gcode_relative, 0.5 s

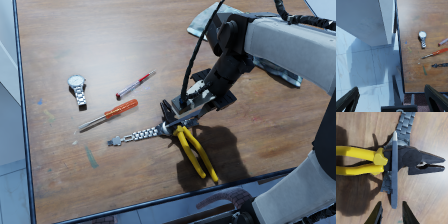R 290 -204 56, -9 21 -97, 94 33 -2, 30. L 273 268 310, 47 -1 -88, -1 -100 0, 93. Camera 65 21 568, 40 -25 -88, -26 -95 15

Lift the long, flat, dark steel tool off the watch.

T1 G91 G1 X-2.4 Y3.6 Z-17.6 A0.0 B0.0 C0.0 S29.7
